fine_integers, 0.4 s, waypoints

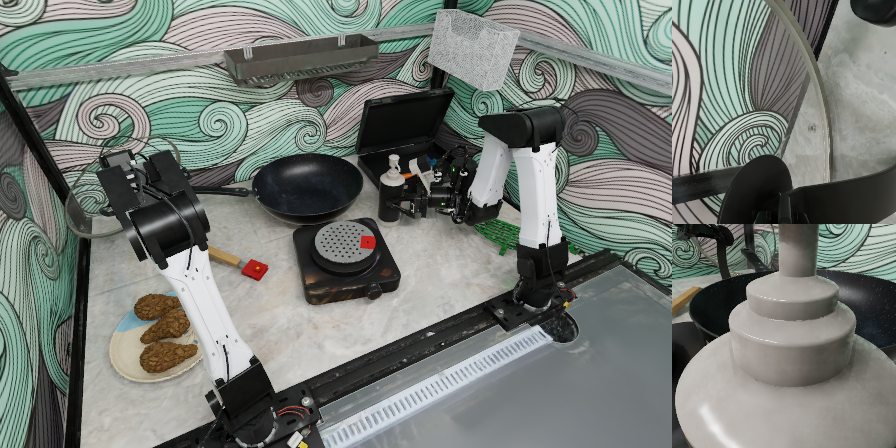R 378 -182 85, 59 81 -8, 81 -59 0, 63. L 569 405 144, 88 5 -47, -44 -27 -86, 10. Camera -291 292 665, 70 -32 -64, -42 -91 -1
37828,-18191,8527,-17341,-8829,-15975,6335,56916,40510,14424,-18093,13301,-10394,965

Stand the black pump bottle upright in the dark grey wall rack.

39303,-19711,14324,-17982,-8319,-16230,2301,56832,40505,14094,-18314,13373,-10275,2406
